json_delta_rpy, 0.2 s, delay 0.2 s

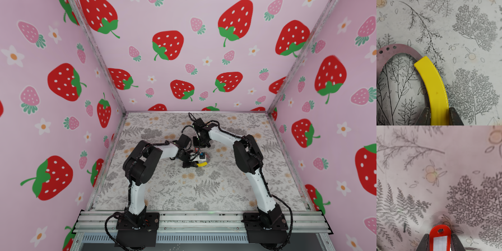R 420 7 20, 16 25 -95, 13 -96 -23, 21. L 294 13 19, -6 -64 -77, -99 11 -1, 19. Camera -112 61 888, 63 0 -77, 0 -100 0

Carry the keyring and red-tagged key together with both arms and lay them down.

{"right": {"rotation": {"roll": 0.2, "pitch": -0.1, "yaw": 0.0}, "grip": 0.00}, "left": {"grip": 0.00}}
